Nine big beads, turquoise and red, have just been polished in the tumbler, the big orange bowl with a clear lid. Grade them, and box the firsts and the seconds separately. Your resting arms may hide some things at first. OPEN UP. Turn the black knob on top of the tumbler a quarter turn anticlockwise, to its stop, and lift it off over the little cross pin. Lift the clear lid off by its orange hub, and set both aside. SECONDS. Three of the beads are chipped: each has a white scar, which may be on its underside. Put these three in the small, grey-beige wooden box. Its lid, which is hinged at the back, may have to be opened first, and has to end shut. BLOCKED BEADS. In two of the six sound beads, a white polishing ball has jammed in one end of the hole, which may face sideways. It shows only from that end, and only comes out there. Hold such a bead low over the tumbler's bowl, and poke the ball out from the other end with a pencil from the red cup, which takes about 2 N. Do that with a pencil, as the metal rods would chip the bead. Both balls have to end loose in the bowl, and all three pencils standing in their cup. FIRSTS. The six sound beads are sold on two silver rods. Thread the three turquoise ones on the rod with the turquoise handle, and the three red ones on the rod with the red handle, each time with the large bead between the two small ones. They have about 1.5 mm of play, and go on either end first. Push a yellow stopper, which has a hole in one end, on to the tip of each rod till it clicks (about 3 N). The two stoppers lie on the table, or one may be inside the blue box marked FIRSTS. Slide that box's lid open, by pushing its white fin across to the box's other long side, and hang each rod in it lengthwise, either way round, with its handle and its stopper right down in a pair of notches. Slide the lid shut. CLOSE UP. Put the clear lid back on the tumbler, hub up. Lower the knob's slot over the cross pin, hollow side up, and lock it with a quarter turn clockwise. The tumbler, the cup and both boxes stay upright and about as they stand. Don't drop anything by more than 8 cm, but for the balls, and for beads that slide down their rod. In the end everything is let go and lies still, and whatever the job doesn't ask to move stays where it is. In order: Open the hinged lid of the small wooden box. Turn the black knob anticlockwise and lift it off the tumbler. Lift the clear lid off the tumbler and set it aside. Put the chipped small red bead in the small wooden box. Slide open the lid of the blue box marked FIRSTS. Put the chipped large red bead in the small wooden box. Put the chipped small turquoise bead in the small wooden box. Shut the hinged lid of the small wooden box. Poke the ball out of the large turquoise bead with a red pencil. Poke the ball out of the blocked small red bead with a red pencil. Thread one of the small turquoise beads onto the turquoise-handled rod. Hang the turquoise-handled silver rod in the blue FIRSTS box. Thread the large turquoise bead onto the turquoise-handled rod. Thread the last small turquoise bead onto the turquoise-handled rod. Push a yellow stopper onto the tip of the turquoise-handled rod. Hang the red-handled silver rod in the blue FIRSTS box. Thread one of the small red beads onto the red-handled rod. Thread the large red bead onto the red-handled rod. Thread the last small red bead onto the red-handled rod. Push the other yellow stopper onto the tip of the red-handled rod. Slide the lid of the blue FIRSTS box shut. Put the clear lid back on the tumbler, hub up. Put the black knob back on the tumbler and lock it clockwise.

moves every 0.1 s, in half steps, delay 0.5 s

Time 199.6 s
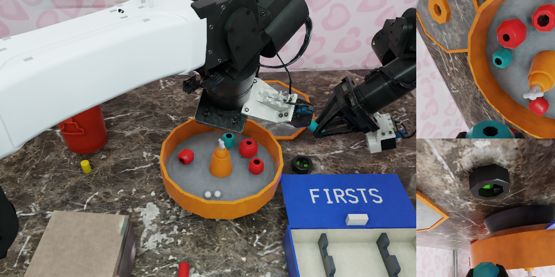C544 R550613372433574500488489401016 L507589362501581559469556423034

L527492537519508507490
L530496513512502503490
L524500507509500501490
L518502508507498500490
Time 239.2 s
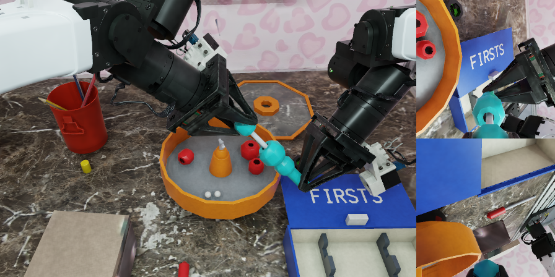C544 R535605335444574463505458409016 L513584344576564508565425487026

L503508502
L503508502
L502508501
L502506501
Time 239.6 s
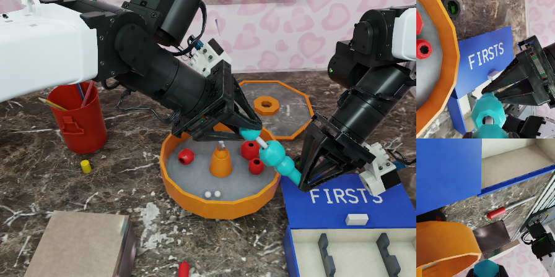C544 R535605335444574463505458409016 L515585343577564507564424486026

L499506502
L499504502
L499504502
hold
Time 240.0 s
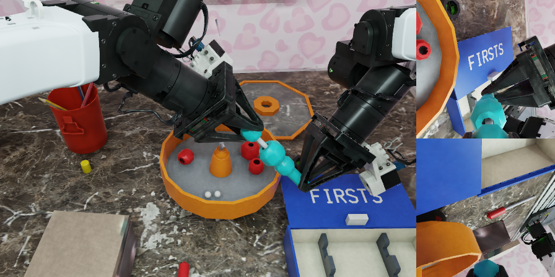C544 R535605335444574463505458409016 L516586343577563508564424487026

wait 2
L497504498499502502514
L496506495498502503513
L477492491495502504510
L456480488495502504500
L440470488494500506500
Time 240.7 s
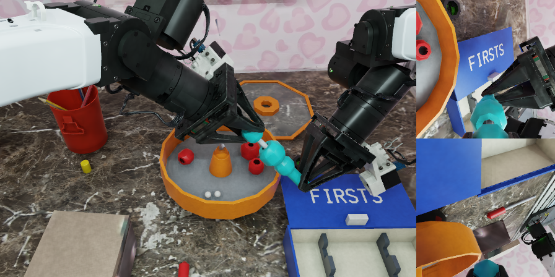C544 R535605335444574463504458409016 L516586343577564508564424487026

L431458487497496505500
L422468482497490510500
L417484475495484513500
L433500477494486515500
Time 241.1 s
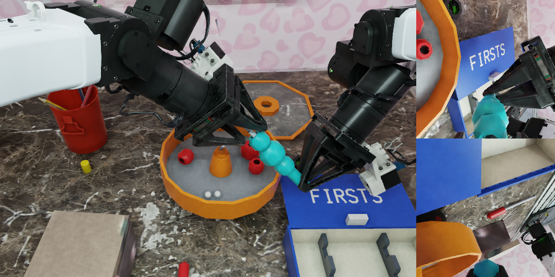C544 R535605335444574463504458409016 L515587342576565508565425488037

L426520473489484519500
L421530472485482521500
L407536469484476523500
L424524472487480518500
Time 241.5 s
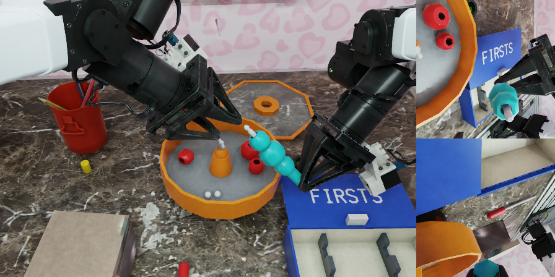C544 R535605335444574463504458409016 L505583342573567511568427492037

L424520472487480518494
L421524472486480520494
L408532467484476523500
L427528471485482517500
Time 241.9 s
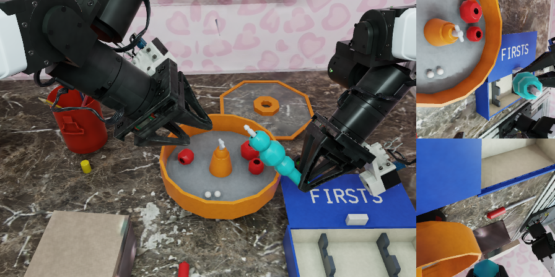C544 R535605335444574463504458409016 L495584339567573515574432500037

L428526469487482518500
L423528469486480520500
L410534464485476521500
L430526468485482517500
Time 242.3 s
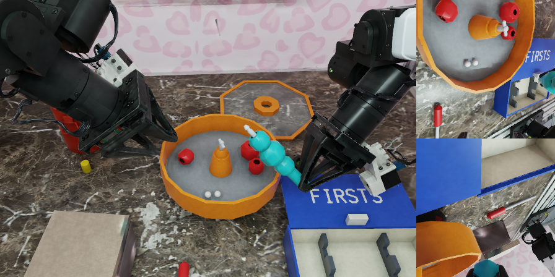C544 R535605335444574463504458409016 L483587336559579520579439510032

L430528468485482517500
L426530468484480519500
L410538464483478520500
L429528467485484517500
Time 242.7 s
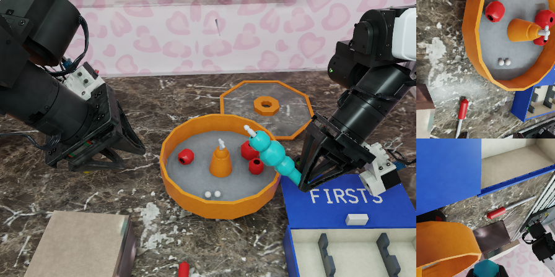C544 R535605334444574463504458409016 L470591333548584523582447522032

L431528467487484518500
L430532466487484518500
L416540462485480521500
L431530467487486518500
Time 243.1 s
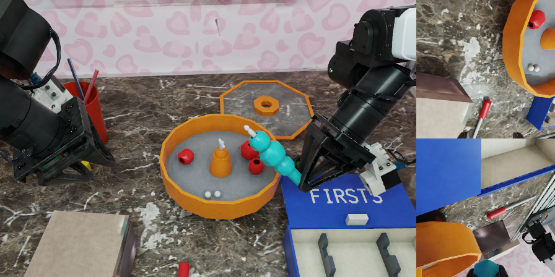C544 R535605334444574463504458409016 L461594331541588525583453531032

L433528468487486518500
L429532467487486518500
L416538462486482520500
L433530468486486515500
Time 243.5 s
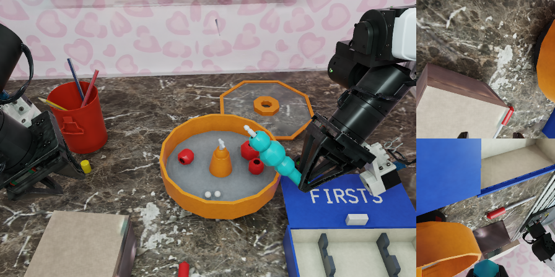C544 R535605334444574463504458409016 L451598328531591526582460541032

L437530470488488516500
L432532469487486518500
L421540465486482520500
L437528473490486517500
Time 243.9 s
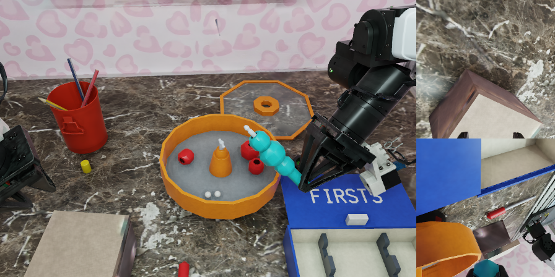C544 R535605334444574463504458409016 L440602325521594526580468551032

L438528475490486517500
L431530476492486518500
L417538472489480519500
L434530475490486517500
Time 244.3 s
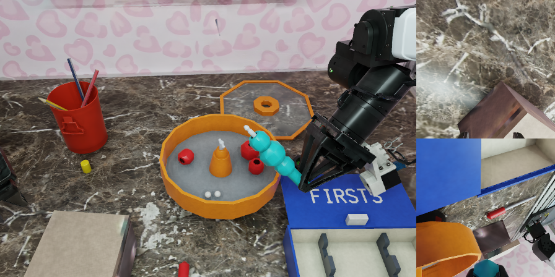C544 R535605334444574463504458409016 L429607322511597523577476560032

L443530474487488514500
L449532472487488511500
L448536467483486509500
L453536466484486507500
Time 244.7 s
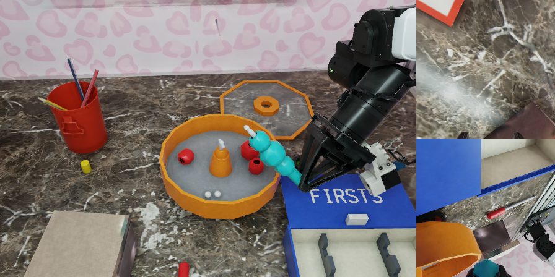C544 R535605334444574463504458409016 L419612320501598521572484568032

L465528473485490505500
L473524475488494505500
L478522478486494504500
L481520477486496504500
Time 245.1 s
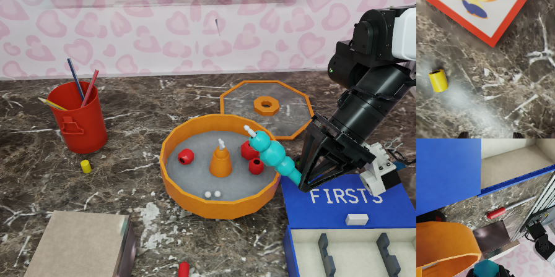C544 R535605334444574463504458409016 L410616317493598519566490574032

L483520478487496502500
L482520475487496502500
L482520475487496502500
L484520477486496501500
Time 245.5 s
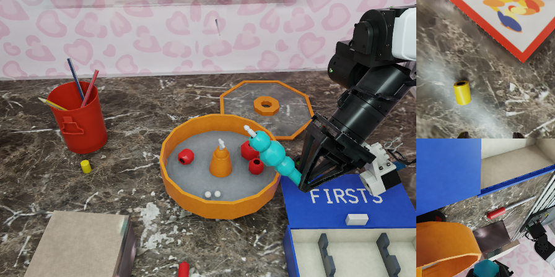C544 R535605334444574463504458409016 L404619315489598516561494579032

L490516478488498500500
L495512481488498500500
L499510481489500498500
L501510482489500498500
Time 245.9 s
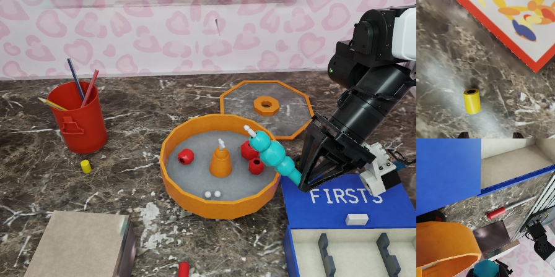C544 R535605334444574463504458409016 L401621314486598515559496581032

L501510482489500498500
L501510482489500498500
L501508482489500498500
L502506485492500498500
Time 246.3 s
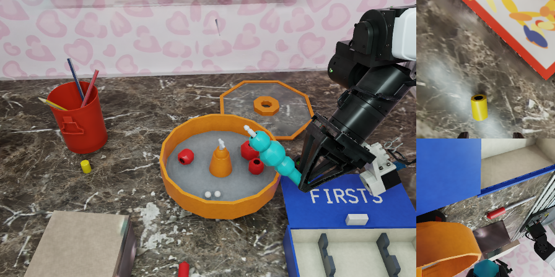C544 R535605334444574463504458409016 L399622314485598514558497582032

L503504488494500499500
L502502492
L502502497
hold
hold
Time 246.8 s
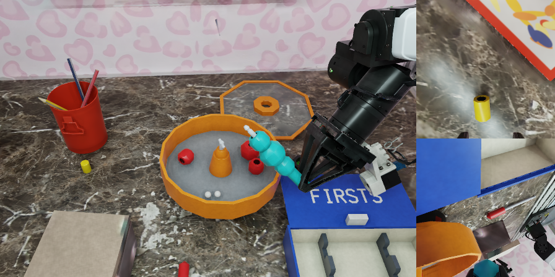C544 R535605334444574463504458409016 L399622313485598512558499582032

hold
hold
L499516502501494498500
L497530501504490498500
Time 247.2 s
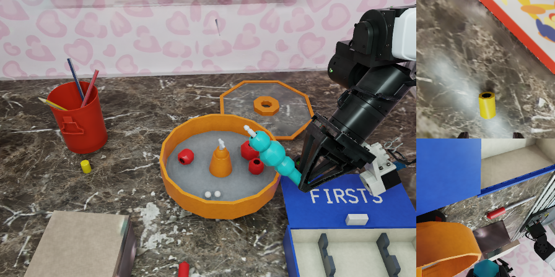C544 R535605334444574463504458409016 L399623312485598510558501582032

L496528502503490499500
L493526508507490500500
L491522516509490501500
L490524513507490500500
L493518512507492500500
L492514514507492500500
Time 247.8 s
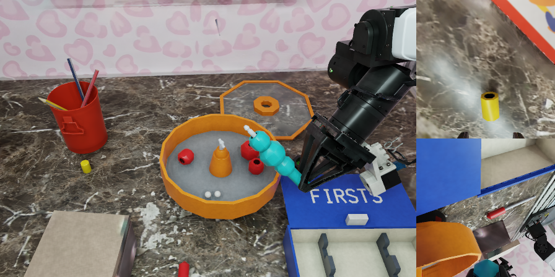C544 R535605334444574463504458409016 L400626310486599507557502582032

L494512515509494501500
L494516515506496501500
L495516513506496501500
L495514513506496501500
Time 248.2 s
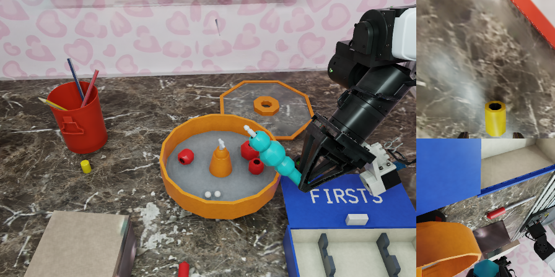C544 R535605334444574463504458409016 L399630310486599506555502584032

L495506513507496500500
L495502513507496500500
L496498511506496501500
L498498511504496500500
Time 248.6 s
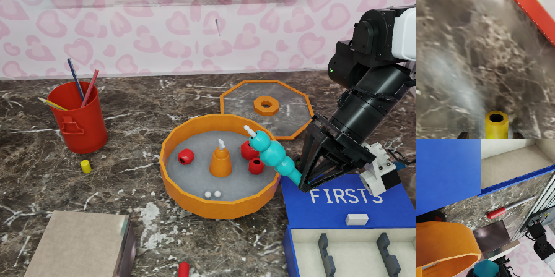C544 R535605334444574463504458409016 L399633310486599507554502584032

L498498511
L497498510
L497498510
L499496509
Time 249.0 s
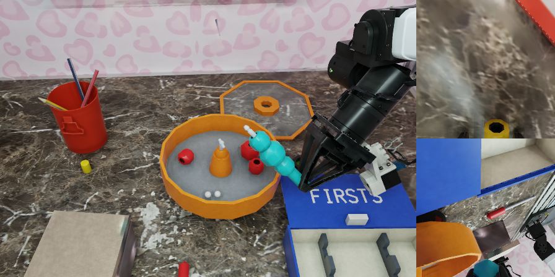C544 R535605334444574463504458409016 L399634310486599507553502585032

L500496507
L499498506
L500498504
L500498504
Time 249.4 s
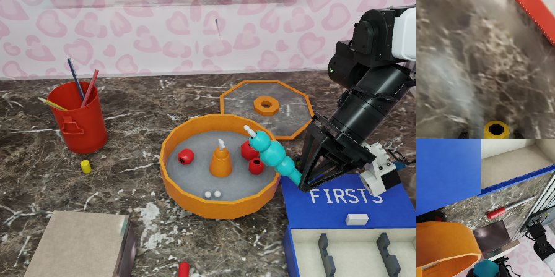C544 R535605334444574463504458409016 L398635310486599507552501585032

L501498503
hold
hold
L501498503
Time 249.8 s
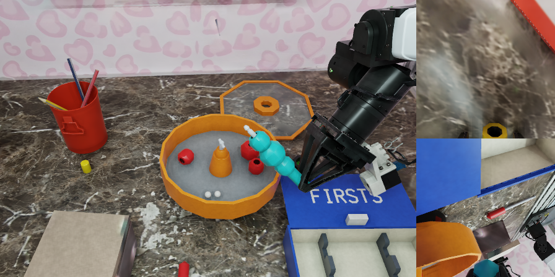C544 R535605334444574463504458409016 L398634311485599508552501586032

L498498503
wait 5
L504500493498502499475
L507500488497502498475
L512478484495502497488
L515454479493502496493
L514436485496504500493
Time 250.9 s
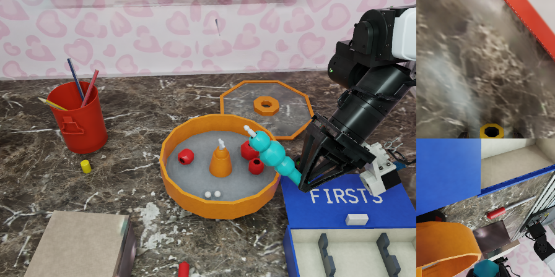C544 R535605334444574463504458409016 L398634311486599509552500586032

L511430490498506503493
L525442494497522510490
L535454495494536515490
L552458503492556521490
